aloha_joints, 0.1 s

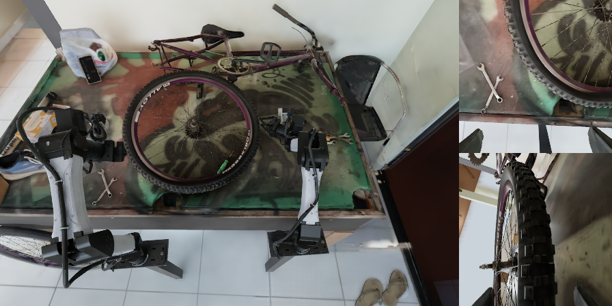R joints -8 145 83 50 -59 63, 577 -240 74, 61 79 -9, 19 -25 -95, 67. L joints 11 77 98 -84 7 12, 276 348 321, 48 -1 -88, -3 -100 -1, 92. Camera -171 -30 978, 54 -3 -84, -7 -100 -1
[0.198, 1.343, 1.709, -1.460, 0.114, 0.213, 1.00, -0.133, 2.526, 1.457, 0.874, -1.038, 1.094, 0.73]

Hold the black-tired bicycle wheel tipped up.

[0.198, 1.343, 1.709, -1.460, 0.114, 0.213, 1.00, -0.125, 2.545, 1.488, 0.884, -1.040, 1.094, 0.73]
